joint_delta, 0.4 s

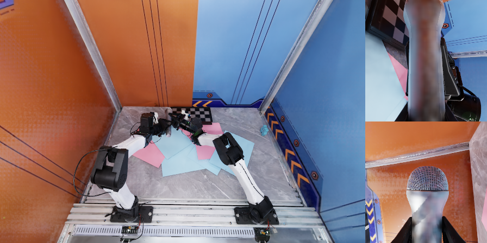R joints 34 150 104 59 -29 108, 515 144 165, 43 88 21, -8 26 -96, 36. L joints -10 97 57 11 32 -60, 448 136 168, 65 -64 -39, 9 -45 89, 32. Camera -140 54 873, 65 1 -76, 1 -100 0

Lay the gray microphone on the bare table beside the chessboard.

R502497497503501496518 L500499503511490494468
